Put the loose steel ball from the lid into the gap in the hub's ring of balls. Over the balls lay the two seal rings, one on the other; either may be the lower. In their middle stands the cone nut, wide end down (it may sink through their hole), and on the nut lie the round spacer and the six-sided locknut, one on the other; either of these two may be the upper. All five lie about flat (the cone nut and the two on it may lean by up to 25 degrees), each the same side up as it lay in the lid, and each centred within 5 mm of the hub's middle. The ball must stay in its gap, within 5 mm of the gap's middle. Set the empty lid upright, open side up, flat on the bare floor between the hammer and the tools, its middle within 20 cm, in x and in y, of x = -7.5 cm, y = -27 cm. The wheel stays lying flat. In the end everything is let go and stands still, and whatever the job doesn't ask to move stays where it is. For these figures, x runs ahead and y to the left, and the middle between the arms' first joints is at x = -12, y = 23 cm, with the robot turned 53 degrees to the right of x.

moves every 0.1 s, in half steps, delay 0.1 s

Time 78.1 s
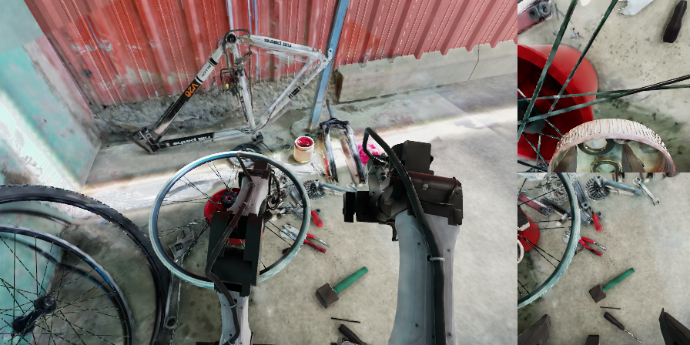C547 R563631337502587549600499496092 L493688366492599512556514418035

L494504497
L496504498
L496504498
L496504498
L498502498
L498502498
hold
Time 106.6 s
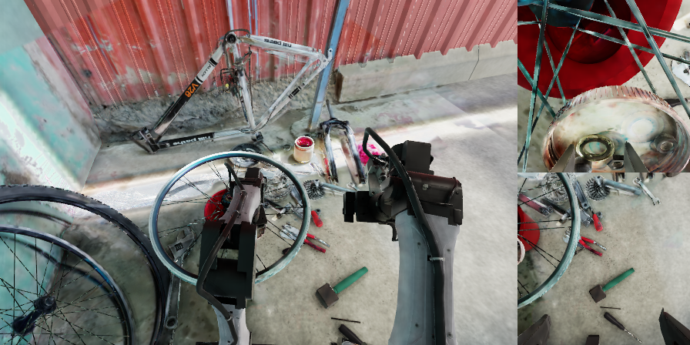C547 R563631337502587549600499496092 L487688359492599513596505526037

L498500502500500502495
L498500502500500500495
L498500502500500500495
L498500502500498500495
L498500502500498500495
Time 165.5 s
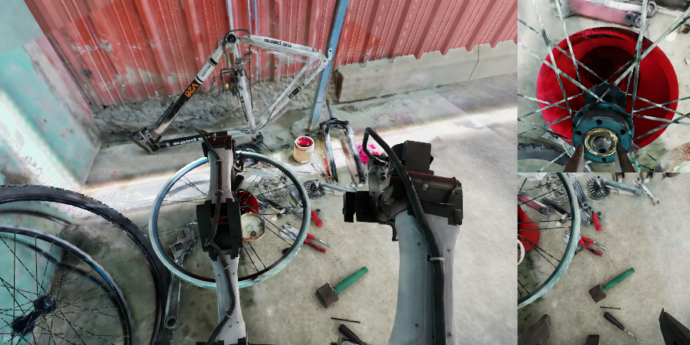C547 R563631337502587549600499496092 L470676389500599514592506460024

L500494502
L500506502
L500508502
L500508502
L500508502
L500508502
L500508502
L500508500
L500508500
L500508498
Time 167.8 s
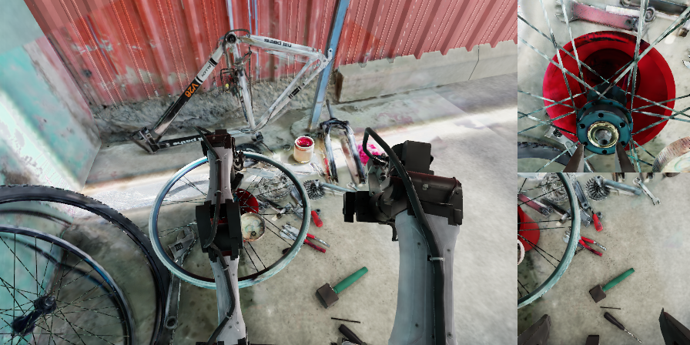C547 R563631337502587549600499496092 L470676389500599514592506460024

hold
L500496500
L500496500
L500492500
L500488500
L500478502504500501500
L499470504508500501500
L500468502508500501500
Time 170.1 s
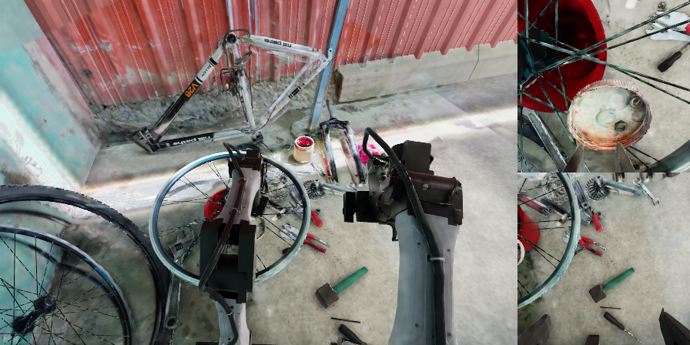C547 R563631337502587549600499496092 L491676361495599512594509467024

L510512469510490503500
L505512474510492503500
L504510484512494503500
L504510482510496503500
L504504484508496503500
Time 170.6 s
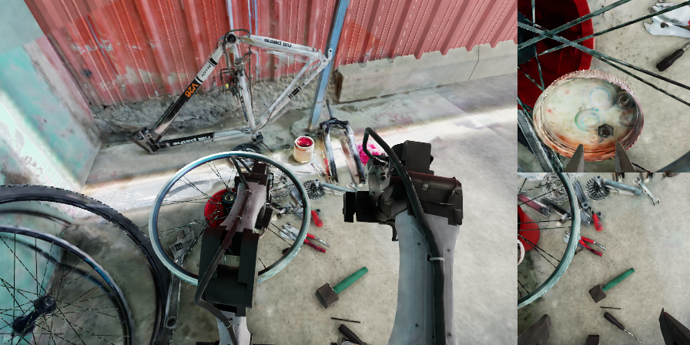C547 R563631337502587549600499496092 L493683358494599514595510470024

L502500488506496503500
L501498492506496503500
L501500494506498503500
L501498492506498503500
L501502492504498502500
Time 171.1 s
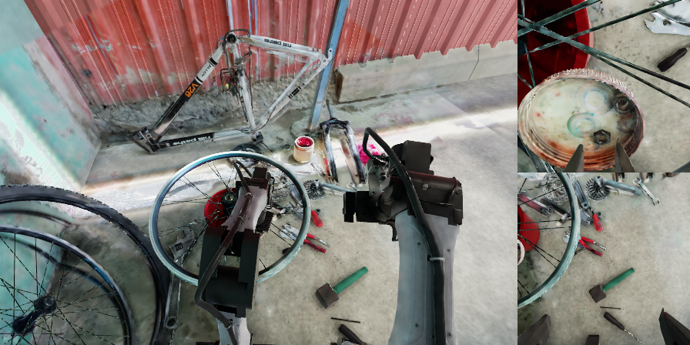C547 R563631337502587549600499496092 L493685357494599514595510471024

L501504494501498504500
L501506496
L501506494
L501506494
L501506492
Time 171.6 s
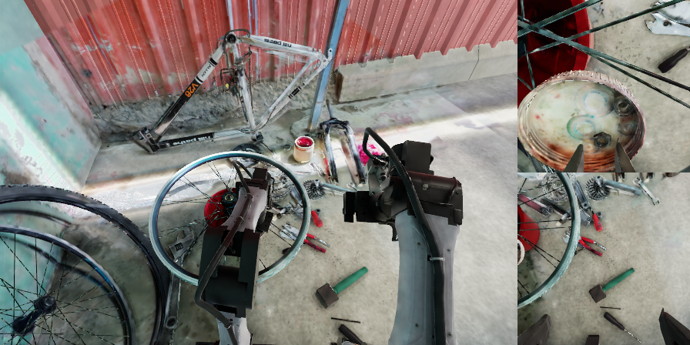C547 R563631337502587549600499496092 L493685357494599515595511471024

L501506492
L501506492
L501506492
L499502494
hold
L498496500
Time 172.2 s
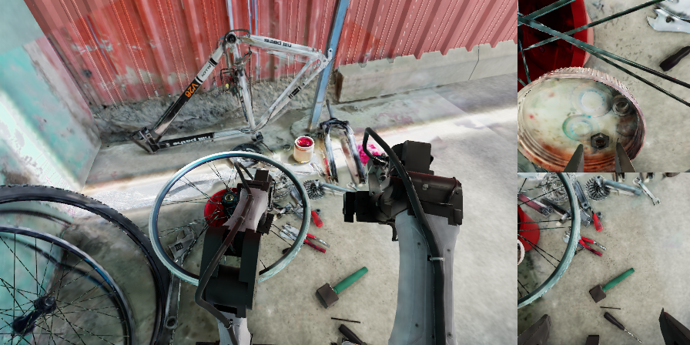C547 R563631337502587549600499496092 L493687356492599514595512471024

L500496500
L502494500
L502494500
L500494500
L500494500
L500494500
L500494502
L500496500
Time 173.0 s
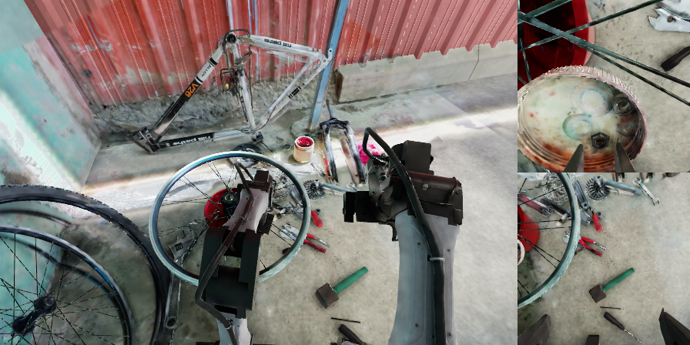C547 R563631337502587549600499496092 L493686356492599515595512472024

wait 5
L500504500498500500500
L500508498
L500510498496500499500
L500514498
L500516500494500501500
L500520500494500501500
L500522500492500501500
L500524500492500501500
L500524502492500501500
L500524500492500501500
L500522502492500501500
L500520502494500501500
L500520502494500501500
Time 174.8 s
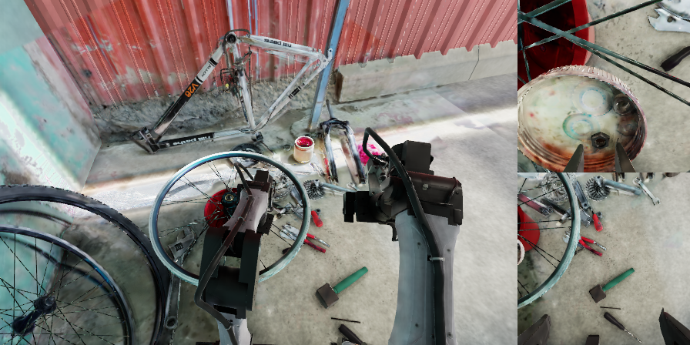C547 R563631337502587549600499496092 L493687356491599514595512472024

L500514502
L499506504
L499500504
L499498504
L499498504
L499498504
L499498504
L501498504
hold
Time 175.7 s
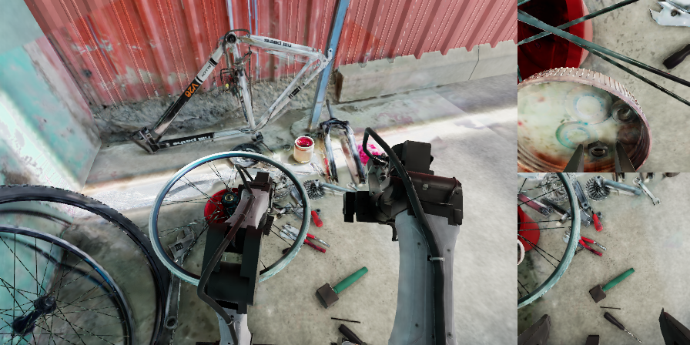C547 R563631337502587549600499496092 L493689356491599512595512471024

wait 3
L500500500
L500502500
L500502500
hold
L500502500498500500495
L500502500498500500495
L498502500500500500495
L498502500500500500495
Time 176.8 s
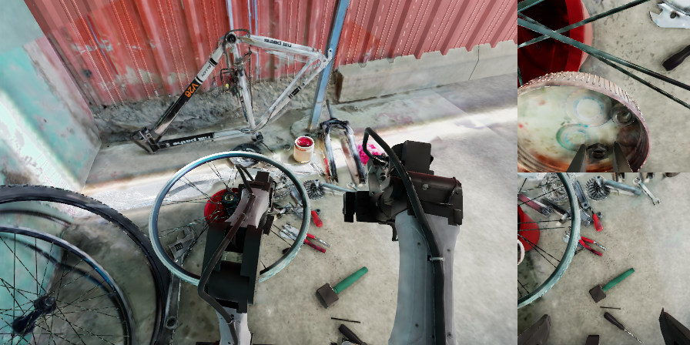C547 R563631337502587549600499496092 L493689356491599512595512471019

L498502500498500500495
L498502498498502500495
L500502498498502500495
L500502498498502500495
L500502498498502500508
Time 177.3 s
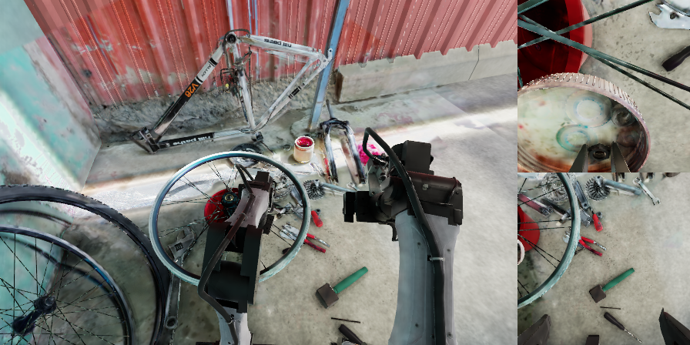C547 R563631337502587549600499496092 L493689357491599512595512471017

hold
hold
hold
hold
L502500498
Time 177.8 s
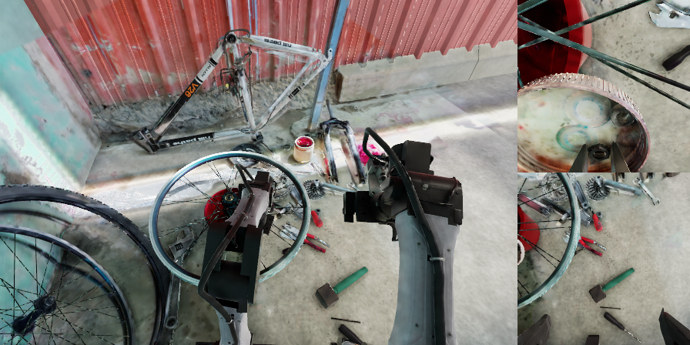C547 R563631337502587549600499496092 L493689357491599512595512470017

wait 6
L500498500502498500500
L500496500
L498496498
L498494498
L500494498
L500492498
L500490500504500499500
L500488500
L500490498
L500490498
L500490498
L500490498
L500490498
L500490498
L500490498
L498490498
L499494496
L499500496
L501502496
hold
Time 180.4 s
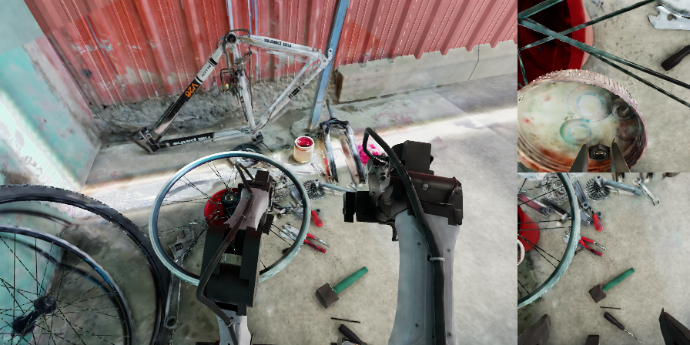C547 R563631337502587549600499496092 L493688356492599513595512471017

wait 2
L500498500
L500496502502498500500
L502484502504498501500
L504474502506498499500
L506458503506498499500
L508446503
L511436509504500499500
L514428520508500499500
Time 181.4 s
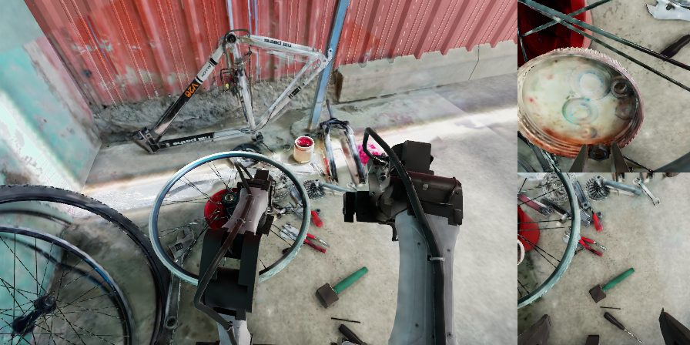C547 R563631337502587549600499496092 L493683353491599510595511470017

L515424522510498497500
L514426520508498497500
L496438546513500496500
L483450572515500494500
L479470570511502495500
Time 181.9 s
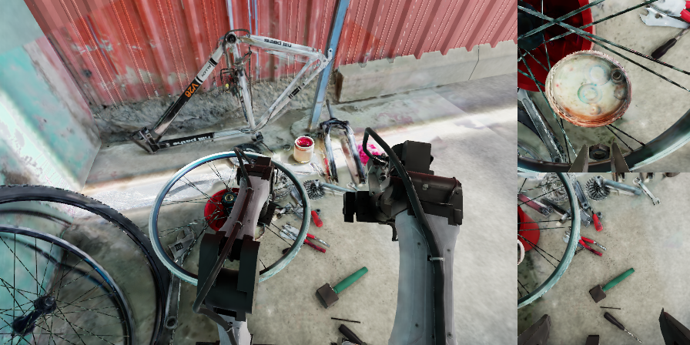C547 R563631337502587549600499496092 L493669357492599515595512470017

L467494572504504497500
L462506578502506496500
L462504580503506494500
L456506579505508495500
L453508581507510493500
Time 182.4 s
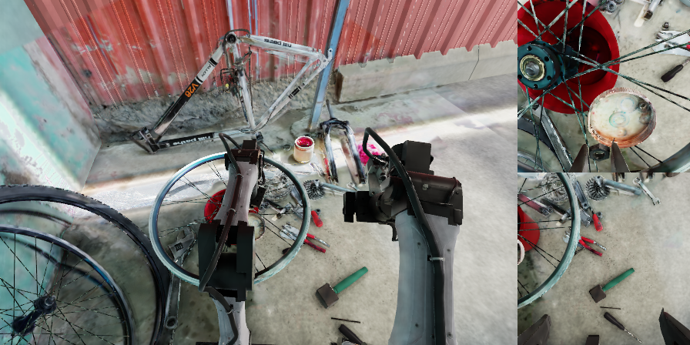C547 R563631337502587549600499496092 L485667371495598519594511469017

L454512577507510493500
L451518570507510491500
L455522565509510491500
L458522559509510491500
L465520554509508493500
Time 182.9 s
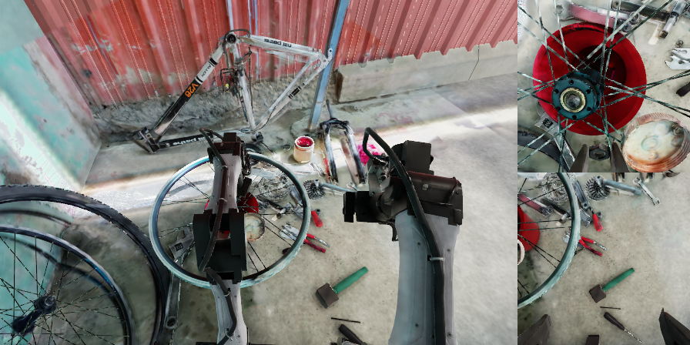C547 R563631337502587549600499496092 L476669381499597524594509466017

L476516545507506495500
L481520538507506495500
L486524534506504497500
L484528528504502497500
L485534522
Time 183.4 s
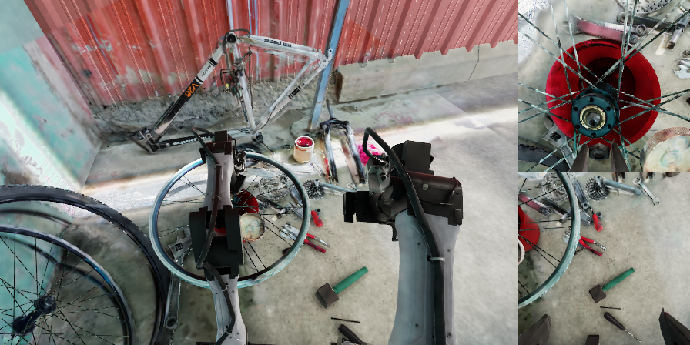C547 R563631337502587549600499496092 L472669387501596530592510463017

L486540516
L488546515
L490546513494500497500
L493544507492500497500
L493544505492500497500
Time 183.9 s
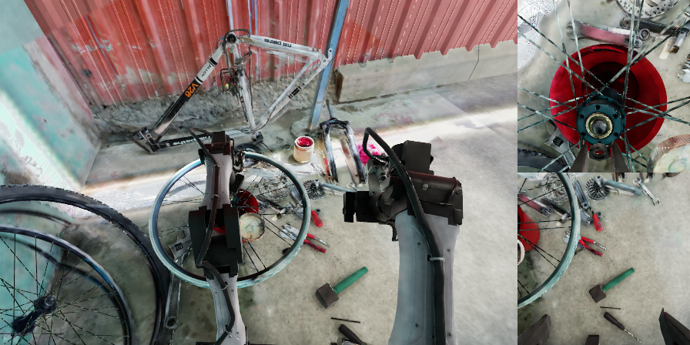C547 R563631337502587549600499496092 L471671388502595530592510463017

L493538505495500495500
L493536507495498495500
L493532507494498497500
L493532507494498497500
L495524507
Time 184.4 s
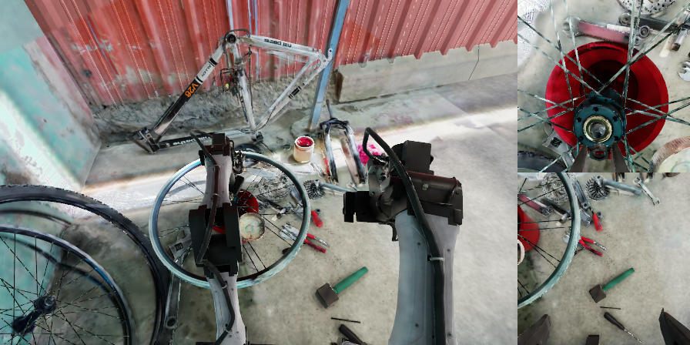C547 R563631337502587549600499496092 L471675388503596527592508462017

L497510508
L499498506
L499494506
L499494504
L499494504
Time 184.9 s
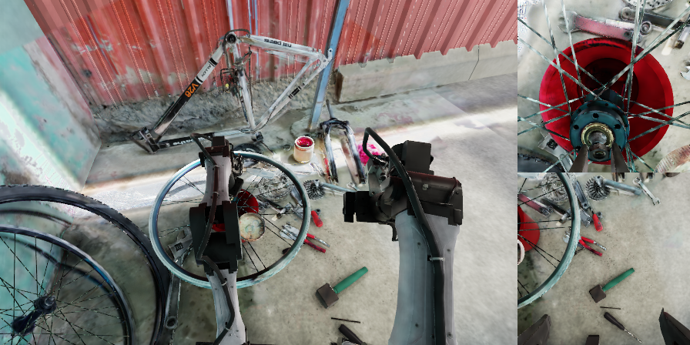C547 R563631337502587549600499496092 L471677388503596526593507463017

L499494504
L499494504
L499496504
hold
hold
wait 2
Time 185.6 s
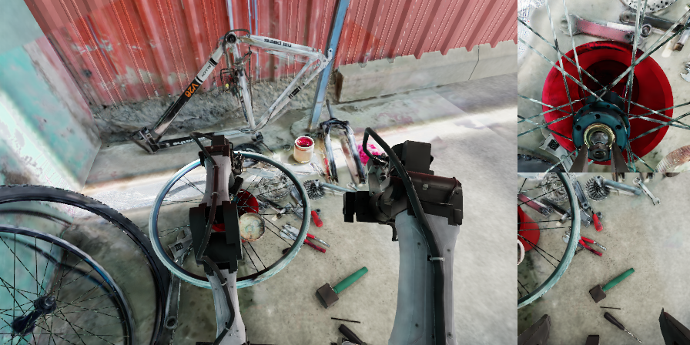C547 R563631337502587549600499496092 L471676389503596527592507463017

L496504498
L494506497
L494508497
L497512496496500499500
L501512494
L501512494
L501506494
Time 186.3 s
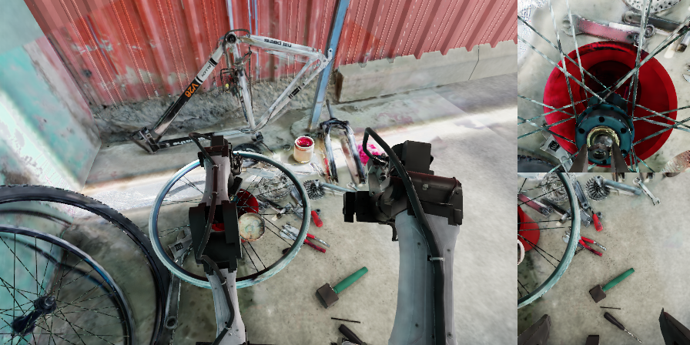C547 R563631337502587549600499496092 L470677389503596527593507463017

L501502494
L501500494
L501500494
L501500494
hold
hold
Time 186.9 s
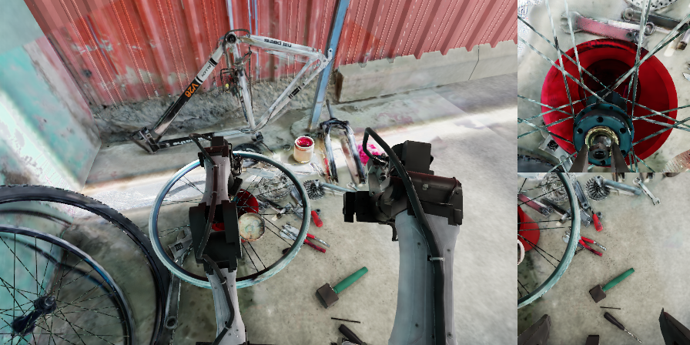C547 R563631337502587549600499496092 L470678389503597526593507463017

L501500496
L501502494498502500500
L501504494
L501504496
L501504496
L501504496
L501504496
L501504496
L501504496
L501504496
L501504496
L501504496
L500504498
hold
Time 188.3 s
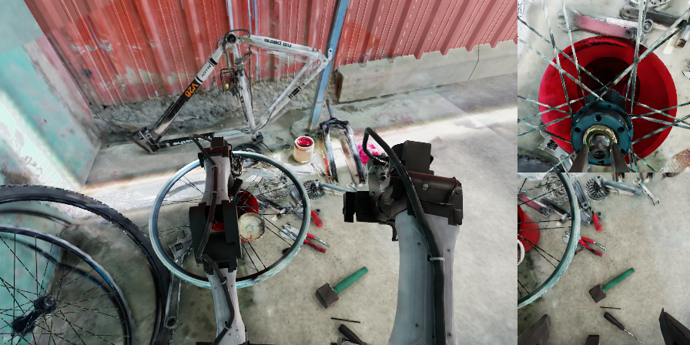C547 R563631337502587549600499496092 L470678388503597525592506462017

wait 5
L500500502
L500502502
L500504502
hold
hold
hold
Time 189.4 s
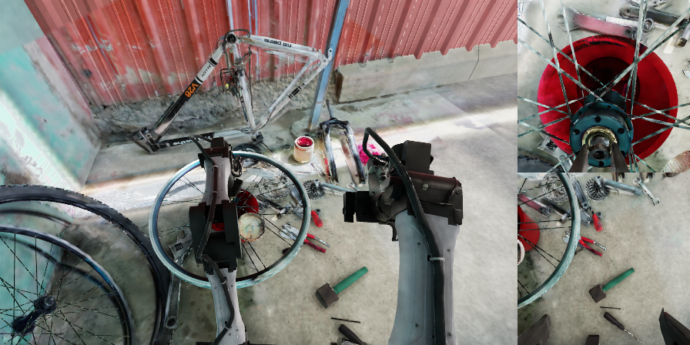C547 R563631337502587549600499496092 L470679388503597525592507462017

hold
hold
hold
hold
L500502500
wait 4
L500502500498500500514
L500502500498500500509
hold
hold
hold
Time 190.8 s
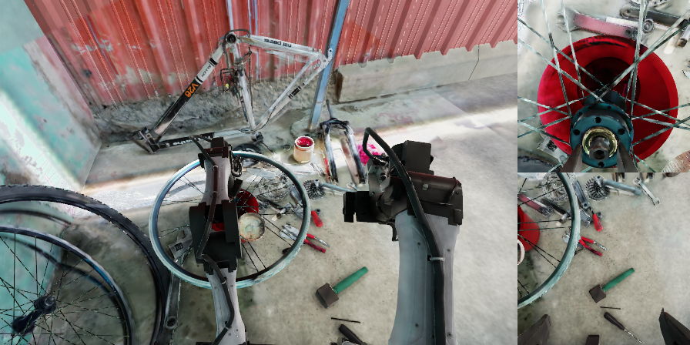C547 R563631337502587549600499496092 L470679388503597525592506462027

hold
hold
L499490504
L499482504504498501500
L499480504506500501500
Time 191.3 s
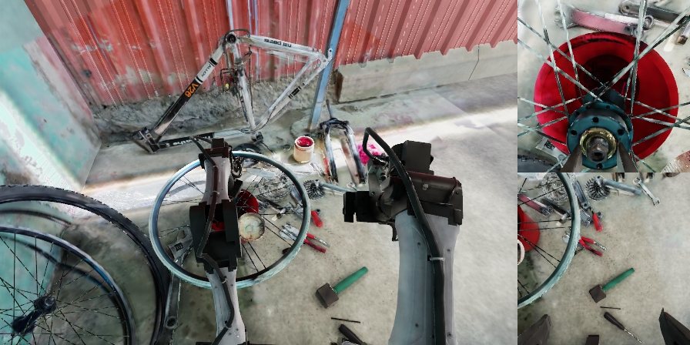C547 R563631337502587549600499496092 L470679388504597524592506462027

L500480502
L500476502506500501500
L500472502508500501500
L500472502508500501500
L500472502508500501500
L500472502508500501500
L500472502508500501500
L500472502508500501500
L500474502506500501500
L500480502
L500492502
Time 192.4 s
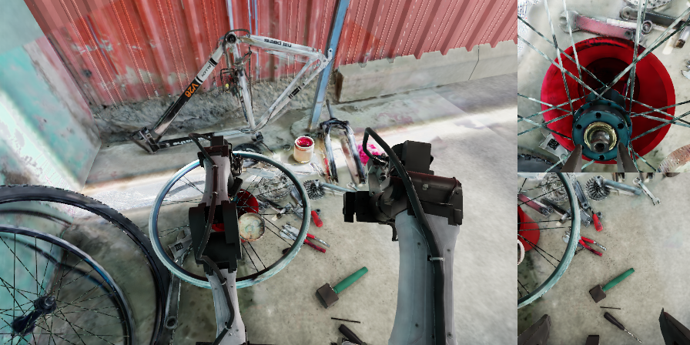C547 R563631337502587549600499496092 L470676388503596526592507462027

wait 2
L500494500
L500490502504500501500
L500478500502502500500
L500466498502506500500
L516468488500520502500
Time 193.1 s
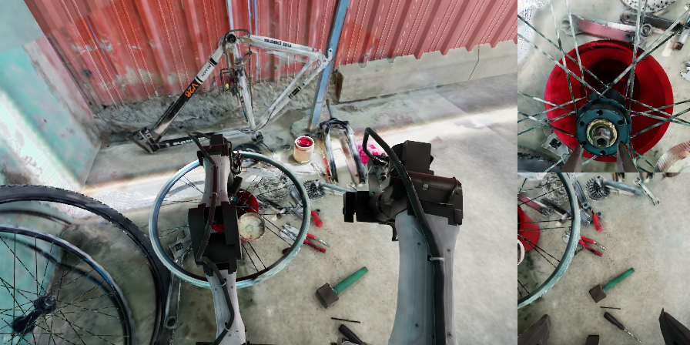C547 R563631337502587549600499496092 L470673388503596528592508462027

L529478479497532506500
L546486468495544507500
L557492461495550507500
L569504450493556507500
L571518447489558509500
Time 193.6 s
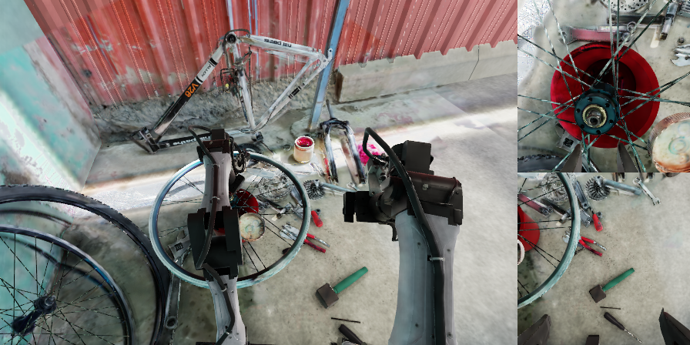C547 R563631337502587549600499496092 L476666384506596528581512442027

L567528446489558509500
L565532446489558509500
L561536445489556509495
L561536445491556509495
L559542445491556507495
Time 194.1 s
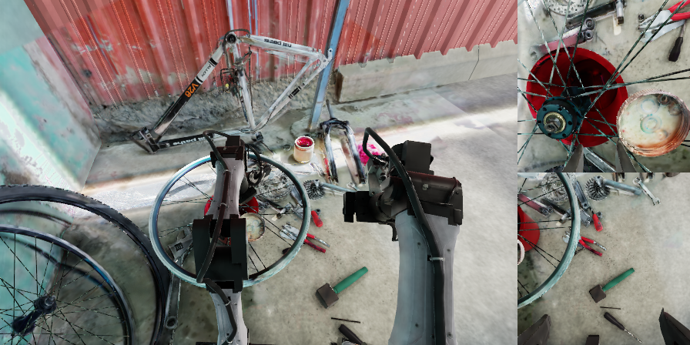C547 R563631337502587549600499496092 L487668374509597523556514418023

L558546443491558509500
L553550444491554507500
L551552448493548507500
L537544460493534505500
L526546467494524503500
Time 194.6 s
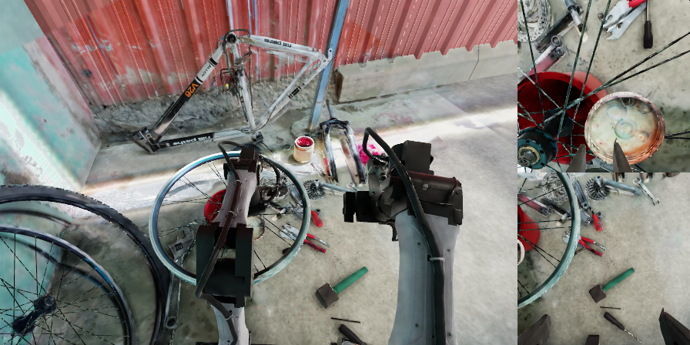C547 R563631337502587549600499496092 L496674366511598519528516405021

L520550472494514501500
L520552470494512501500
L520546472492510501500
L517540476492508501500
L515538480492506501500
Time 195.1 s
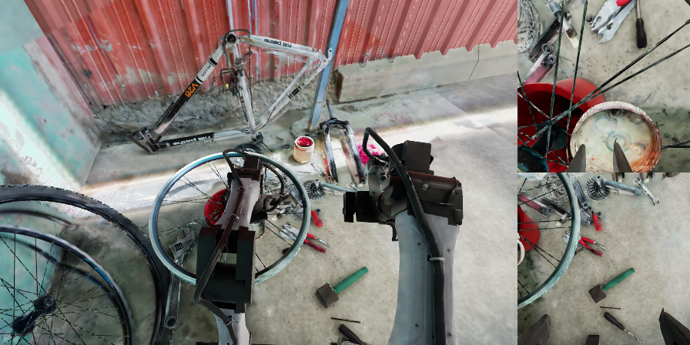C547 R563631337502587549600499496092 L497678365511597520523518404021

L513540479490504501500
L512542481488504500500
L510544481488504502500
L510546481486504502500
L510546481486504502500
